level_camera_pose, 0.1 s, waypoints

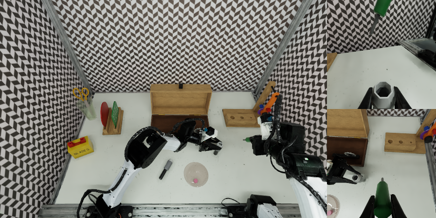R 364 636 355, -6 70 71, 100 0 8, 22. L 260 782 405, 96 11 -27, -28 2 -96, 31. Camera 879, -1 77 63, 100 2 0
R591659339494570571600500508022 L565696351596511473472502404031

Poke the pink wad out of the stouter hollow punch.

R591659339494570571600500508000 L565696351596511473473501404065
